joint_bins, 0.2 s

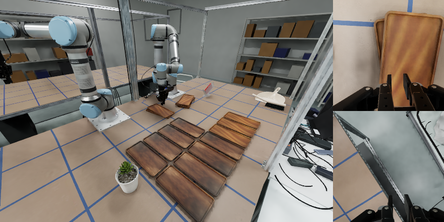R joints -49 -89 88 -89 -89 -19, -286 -799 349, 0 -1 -100, -86 50 -1, 22. L joints -130 -90 -133 -45 93 -44, 221 21 83, 0 0 -100, 9 -100 0, 22. Camera 958 -691 592, -61 62 -50, 72 70 0

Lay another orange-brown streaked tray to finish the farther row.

128 128 128 128 128 128 65 132 129 123 133 128 140 63
